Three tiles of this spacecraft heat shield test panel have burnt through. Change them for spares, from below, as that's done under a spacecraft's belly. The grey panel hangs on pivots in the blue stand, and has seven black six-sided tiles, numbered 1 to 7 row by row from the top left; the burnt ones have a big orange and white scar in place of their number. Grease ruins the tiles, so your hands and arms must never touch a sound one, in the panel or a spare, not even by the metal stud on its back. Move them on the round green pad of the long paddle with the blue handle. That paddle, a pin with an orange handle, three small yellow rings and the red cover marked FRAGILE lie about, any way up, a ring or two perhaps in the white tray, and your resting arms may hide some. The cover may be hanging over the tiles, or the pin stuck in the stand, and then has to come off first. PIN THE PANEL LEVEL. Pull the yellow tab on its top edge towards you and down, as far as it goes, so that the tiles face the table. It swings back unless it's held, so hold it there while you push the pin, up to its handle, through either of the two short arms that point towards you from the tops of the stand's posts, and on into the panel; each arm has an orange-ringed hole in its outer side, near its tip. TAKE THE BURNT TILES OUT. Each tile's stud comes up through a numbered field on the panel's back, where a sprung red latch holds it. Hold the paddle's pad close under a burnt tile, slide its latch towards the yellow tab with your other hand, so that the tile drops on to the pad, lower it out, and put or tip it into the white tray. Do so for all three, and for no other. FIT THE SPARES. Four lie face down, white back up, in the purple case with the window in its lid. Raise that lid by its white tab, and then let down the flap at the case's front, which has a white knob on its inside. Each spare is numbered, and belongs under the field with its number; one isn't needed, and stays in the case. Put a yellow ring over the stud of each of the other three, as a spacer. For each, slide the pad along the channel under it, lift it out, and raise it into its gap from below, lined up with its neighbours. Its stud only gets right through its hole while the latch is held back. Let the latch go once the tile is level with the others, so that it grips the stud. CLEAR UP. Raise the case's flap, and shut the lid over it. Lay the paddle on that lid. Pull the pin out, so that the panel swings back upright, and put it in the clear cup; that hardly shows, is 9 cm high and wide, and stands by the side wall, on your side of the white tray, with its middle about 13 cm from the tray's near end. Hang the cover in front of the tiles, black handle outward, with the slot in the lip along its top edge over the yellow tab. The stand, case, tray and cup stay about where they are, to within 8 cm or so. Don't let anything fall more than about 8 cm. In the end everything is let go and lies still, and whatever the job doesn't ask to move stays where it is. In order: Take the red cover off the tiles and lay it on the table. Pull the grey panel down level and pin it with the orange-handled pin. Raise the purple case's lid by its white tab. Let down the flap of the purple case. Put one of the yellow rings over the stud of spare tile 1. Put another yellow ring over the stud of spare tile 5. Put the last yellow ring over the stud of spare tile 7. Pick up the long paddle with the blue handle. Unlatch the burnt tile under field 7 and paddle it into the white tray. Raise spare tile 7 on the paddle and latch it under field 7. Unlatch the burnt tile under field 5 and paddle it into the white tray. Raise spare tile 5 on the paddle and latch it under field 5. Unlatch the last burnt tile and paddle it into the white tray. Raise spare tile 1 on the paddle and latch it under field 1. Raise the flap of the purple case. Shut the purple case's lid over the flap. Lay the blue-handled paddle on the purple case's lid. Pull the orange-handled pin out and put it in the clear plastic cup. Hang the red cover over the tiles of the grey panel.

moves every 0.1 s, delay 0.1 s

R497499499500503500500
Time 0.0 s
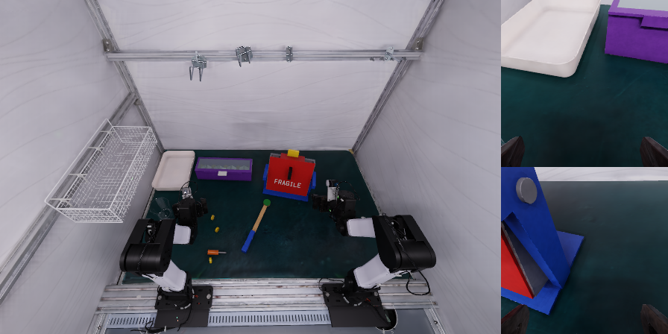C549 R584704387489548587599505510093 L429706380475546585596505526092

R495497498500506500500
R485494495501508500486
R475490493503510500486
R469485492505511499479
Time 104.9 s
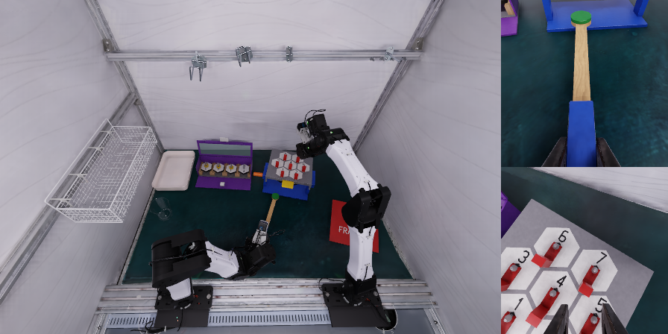C549 R557664414485584553595498530028 L515709340531548582594499466020

L517488503503490499490
L517487503504491499490
L517488502504491499490
L518488502503492499490
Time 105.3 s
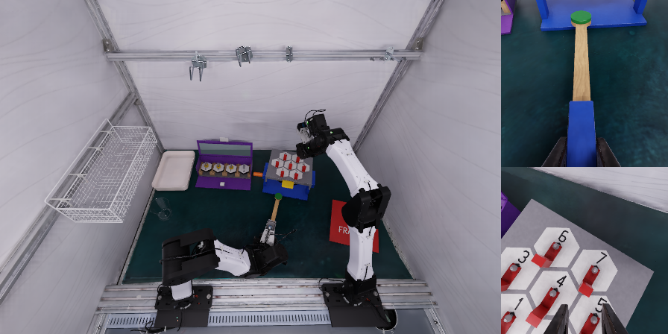C549 R557664414485584553595498530028 L521709340525551582595502470020

L520488508503494500490
L521488514503496501490
L522487526503497501490
L524487535502498501490
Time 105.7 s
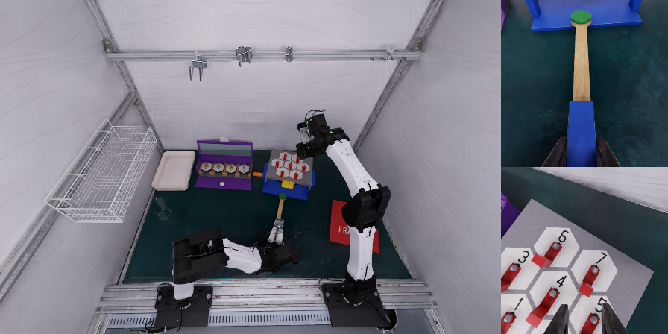C549 R557664414485584553595498530028 L528709342522553582596505472020

L518487531503498500490
L520487531502499500490
L523488531502501501490
L525488531
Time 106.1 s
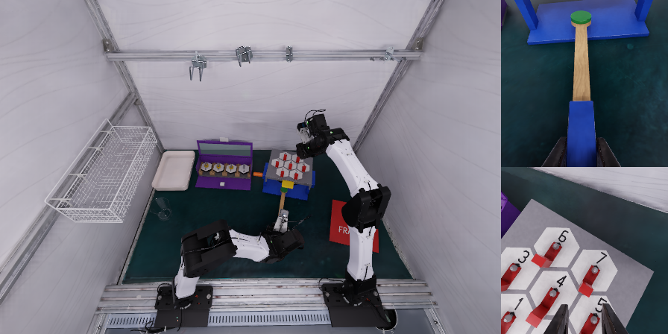C549 R557664414485584553595498530028 L533708352518555582596508474020

L524486536502500500490
L522486534
L523486532502500500490
L516488521
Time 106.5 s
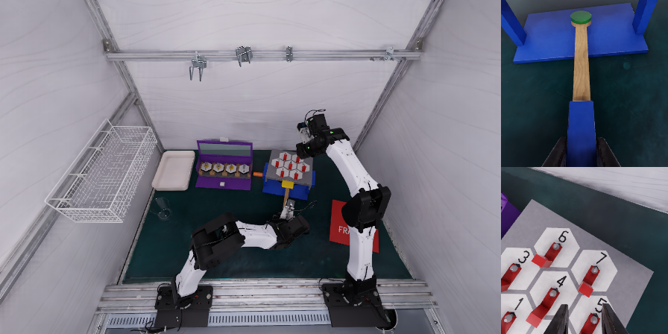C549 R557664414485584553595498530028 L538707361517557580596509473020

L514488517
L513489515503500499490
L515487518504499498490
L514486518504498497490
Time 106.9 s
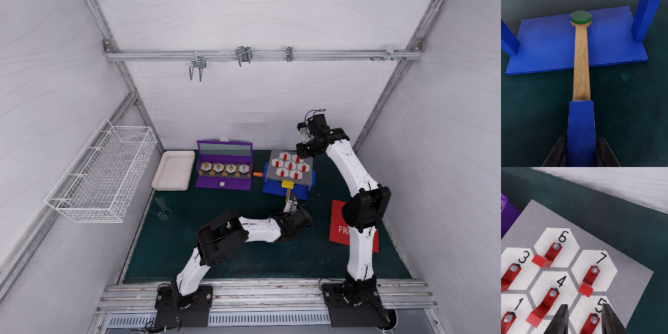C549 R557664414485584553595498530028 L542707367516559579596511472020

L512486515504498497490
L511486513505498497490
L511485512505498496490
L511485513506498495490
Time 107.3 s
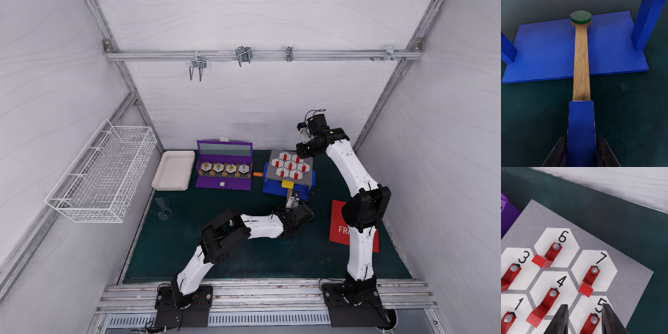C549 R557664414485584553595498530028 L544707370515559579596511473020

L511484514506497495490
L510484513506497495490
L509484511506498495490
L507485508506498495490
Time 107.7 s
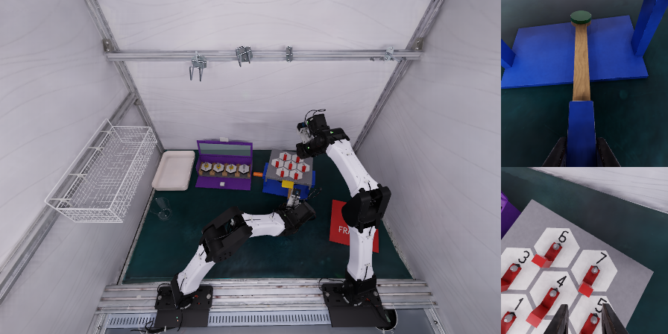C549 R557664414485584553595498530028 L545706372515559579596511474020

L507485507506498495490
L507485507506498495490
L507485507506498495490
L507486506505498495490
L506487506505498496490
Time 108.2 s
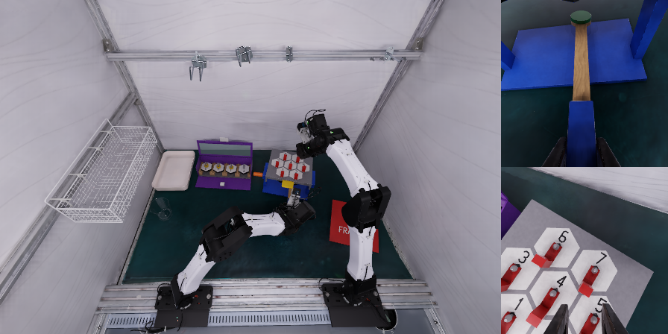C549 R557664414485584553595498530028 L546705373516558580596510474020

L504490504504498497490
L501495502
hold
L500502499
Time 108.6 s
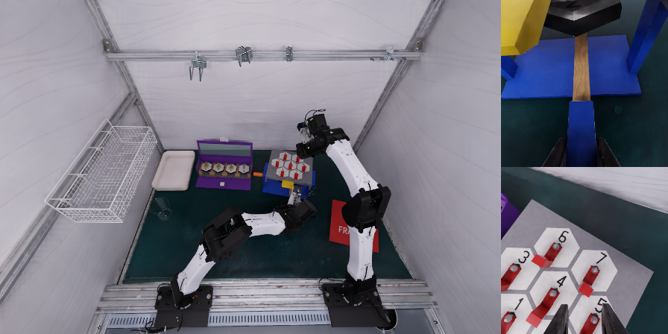C549 R557664414485584553595498530028 L547702375516554583597507476020

L500502498
L500502499
L500502499
L499502499
L500502499
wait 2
R500504501 L500497499
R500508502498500500500 L500493499500501499490
R501515504497501499500 L501485499501501498490
R501520506496501499500 L502478499502501496490
R500523506495500499500 L502475499502501496490
R500526506495500499500 L502471499503501495490
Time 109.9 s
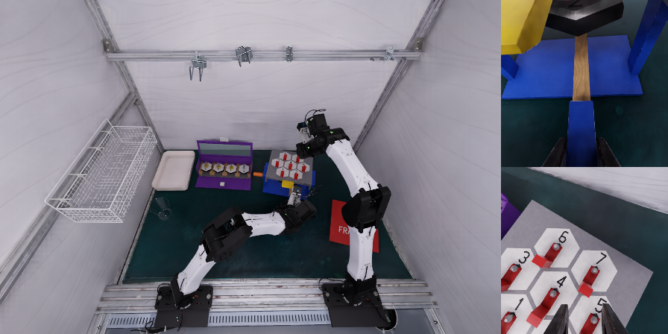C549 R557664415485584553595498530028 L547702375516554583597508477020

R500527506494500498500 L502467499503501494490
R500526505495500498500 L502464499503501494490
R500525505495501498500 L502463499503501493490
R500524504495501499500 L502465499503501494490
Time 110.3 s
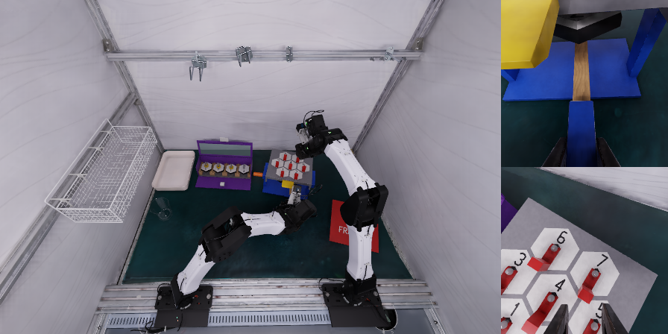C549 R557666415486584552595498530028 L547700375516553583597507477020

R500525504495500499500 L502467499503501494490
R500527505494500499500 L502468499503501494490
R500528505494500499500 L502468499503501494490
R500526505495500499500 L502469499503501494490
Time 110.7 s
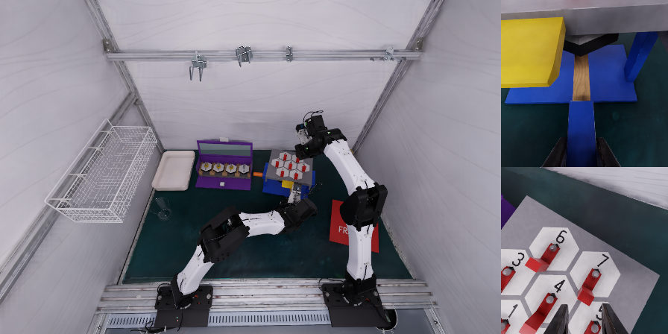C549 R557668416486585551595498530028 L547698375517552584597505477020

R501521504495501499500 L501470499503501495490
R501518503496501499500 L501472499502501495490
R501518503496500499500 L501474499502501495490
R501519502496500499500 L501474499502501495490
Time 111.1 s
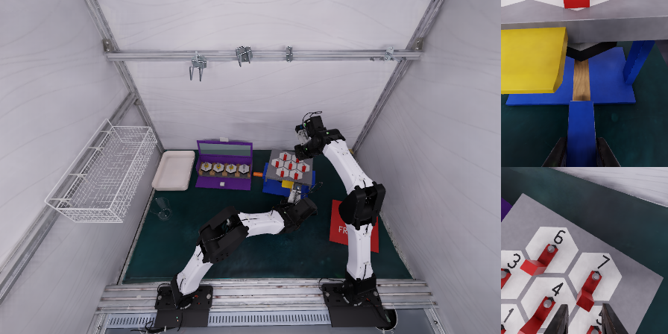C549 R557669416486586550595498530028 L547697375517552584597505477020

R501517502496500499500 L501474499502501495490
R500512501 L501477499502501496490
R500507500 L501486499
L501498499
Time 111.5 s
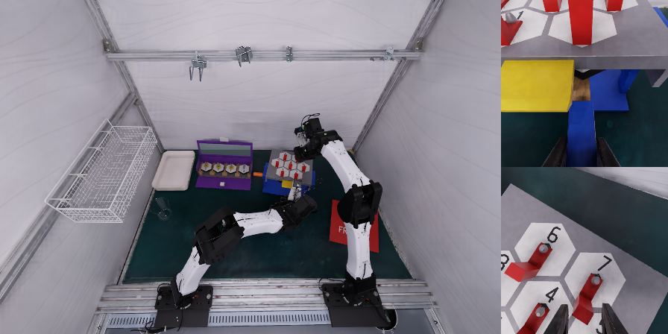C549 R557674417487587547595498530028 L547690375520549585597501477020

R500498498 L501505499
R500498498 L501505499
R500499498 L501505499
R500499498 L501505499
R500499498 L501504499
L501504499
L501504500
R500498499 L501504500
R500497499 L501504500
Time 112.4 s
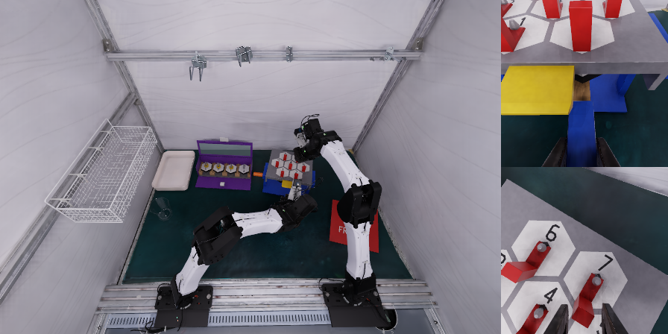C549 R557675417487588546595498530028 L547689375520549585597501476020

R500497500 L501504500
R500497500 L501504500
R500497500501500500483 L501504500
R500497500501500500483 L501504500
R500497500501500500490 L501504500
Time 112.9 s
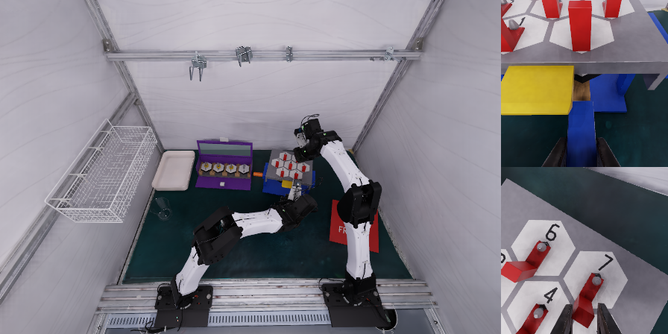C549 R557675417487588546595498530019 L547689375520549585597501476020

R500497500501500500494 L500503500
R500497500501500500494 L500502500
R500497500501500500494
R501497500501501500504
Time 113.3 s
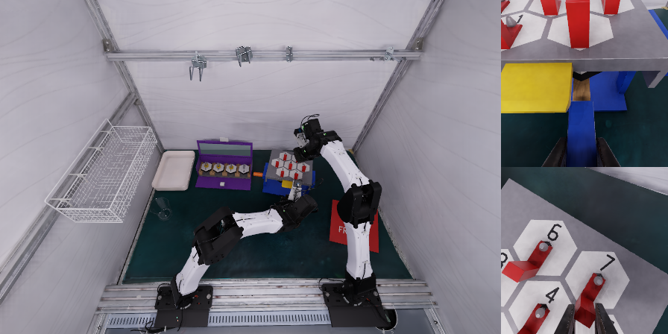C549 R557675417486588546595499531017 L547690375520549585597501476020

R501497500
R501497500
R501497500
R501497500
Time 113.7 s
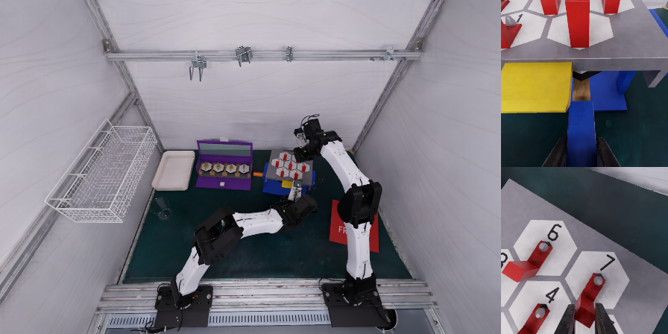C549 R557675417486588546595499531017 L547690375520549585597501476020

R501497500
R499497496500500499500
R497498492499499499500
R497498489
R497498486498499499500
R497498488
R498498491
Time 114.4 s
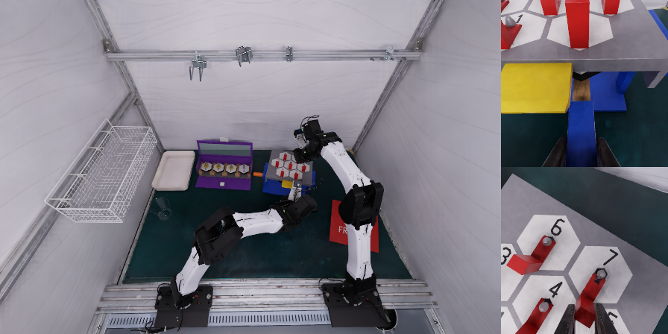C549 R556675415487588546595499531017 L547690375520549585597501476020

R498498493 L500504500
R498498494 L500508500499500501490
R498498494 L500513500499500502490
R499498494 L500517500498500503490
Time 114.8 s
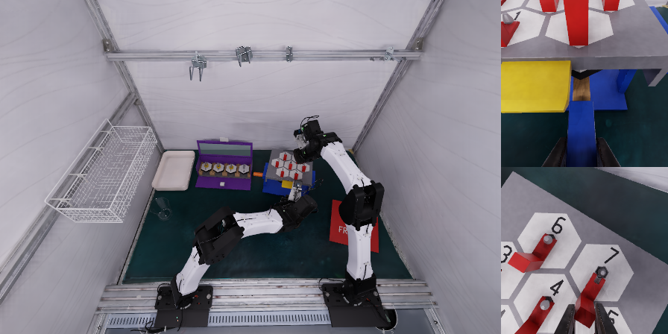C549 R556675415487588546595498531017 L548691375520550584597502476020

R499498494 L500521500498500504490
R499498494 L500522500498500504490
R499498495 L500516500499499503490
R499498497 L501512500499499502490
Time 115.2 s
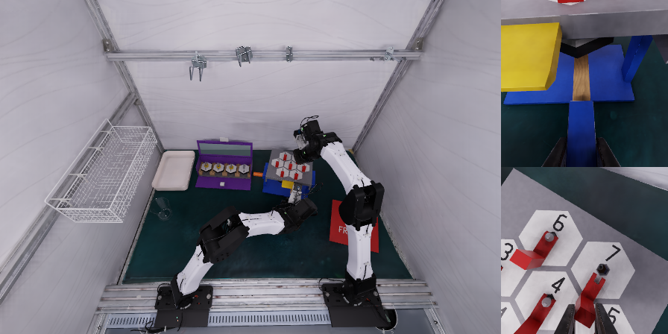C549 R556675414487588545595498531017 L547699375518553583597506476020

R500498498 L501508500499499501490
R499498498 L501506500500500501490
R499498499 L502505501
R499498499 L502504501500500501490
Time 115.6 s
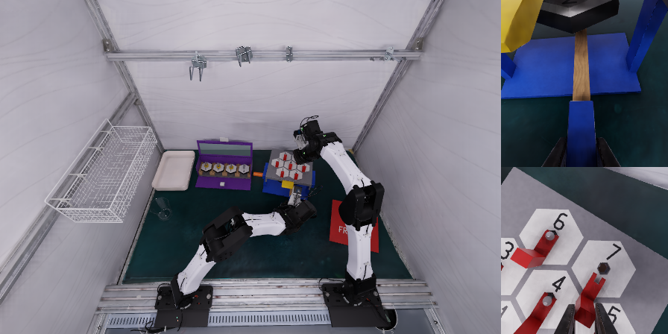C549 R556675414487588545595498531017 L547703374516555582597508475020

R500498499 L502505501
R500497500 L502506501500499501490
R500498500 L502504501
R500498500 L503500501
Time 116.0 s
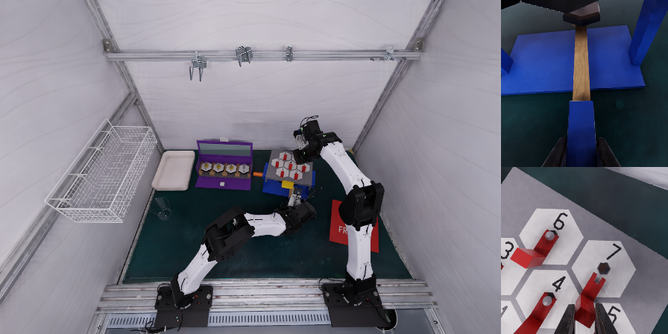C549 R556675414487588545595498531017 L547706374515556582596510475020

R500498500 L503495501
R500498500 L503492501
R500498500 L503492501
R500498500 L503492501
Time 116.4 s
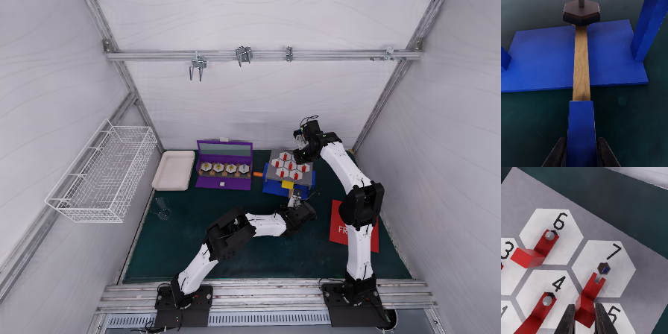C549 R556675413488588545595498531017 L547708374515556581596511475020

R500498500 L503492501
R500498501 L503492502
R500498501 L503492502
R500498501 L501494502
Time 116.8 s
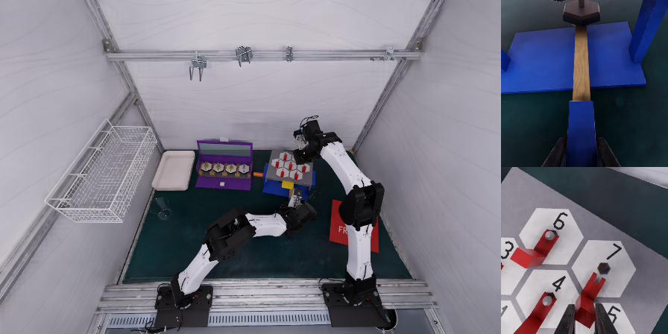C549 R556675413488589545595498531017 L547707374515556582596510475020

R500498501 L499497501
R500498501 L498499500
R500498501 L498499500
L498499500
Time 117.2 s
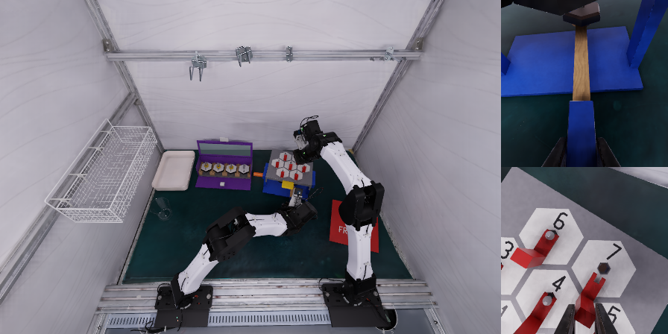C549 R556675413488589545595498531017 L548706374516555582596509475020

hold
hold
hold
hold
